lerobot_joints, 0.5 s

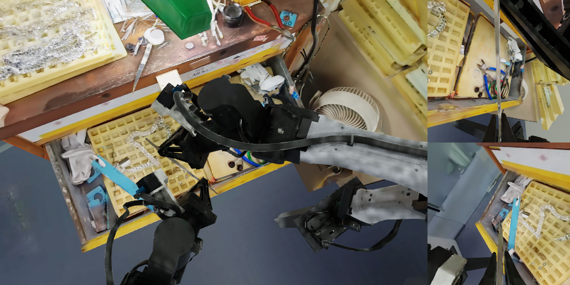R joints 34 88 70 -17 -24 24, 333 0 234, 40 76 -51, 54 -64 -54, 8. L joints -55 77 47 1 -2 -63, 242 -28 186, 54 -70 -47, -13 -62 77, 4. Camera 158 6 756, 25 -17 -95, -54 -84 1
{"right_j1.pos": 34.0, "right_j2.pos": 87.6, "right_j3.pos": 70.3, "right_j4.pos": -17.1, "right_j5.pos": -23.6, "right_j6.pos": 23.8, "right_grip.pos": 8, "left_j1.pos": -55.2, "left_j2.pos": 76.8, "left_j3.pos": 46.9, "left_j4.pos": 1.3, "left_j5.pos": -2.0, "left_j6.pos": -62.6, "left_grip.pos": 4}

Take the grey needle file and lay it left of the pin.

{"right_j1.pos": 33.9, "right_j2.pos": 86.7, "right_j3.pos": 69.7, "right_j4.pos": -17.4, "right_j5.pos": -23.3, "right_j6.pos": 24.0, "right_grip.pos": 29, "left_j1.pos": -55.2, "left_j2.pos": 76.7, "left_j3.pos": 46.6, "left_j4.pos": 1.5, "left_j5.pos": -2.1, "left_j6.pos": -62.3, "left_grip.pos": 0}
